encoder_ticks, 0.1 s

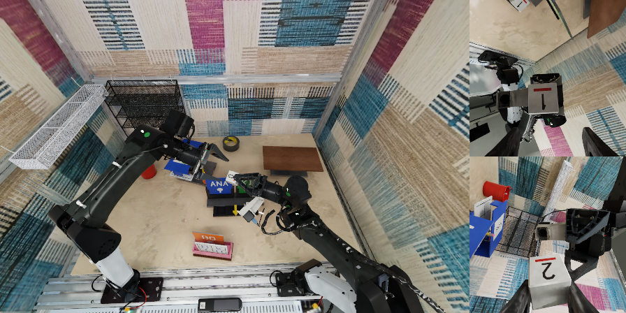R joints 20 64 31 40 -46 -106, 265 -75 282, 39 92 9, -37 7 92, 38. L joints -32 105 118 -70 50 -101, 278 -23 321, -11 -83 -54, 83 -38 41, 65. Camera -66 -59 784, 65 -1 -76, -3 -100 -1
2278,2772,2402,2499,1521,841,38,1682,3238,3387,1246,2621,898,65

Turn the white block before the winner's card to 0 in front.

2279,2765,2396,2522,1523,846,0,1678,3241,3387,1235,2622,898,66
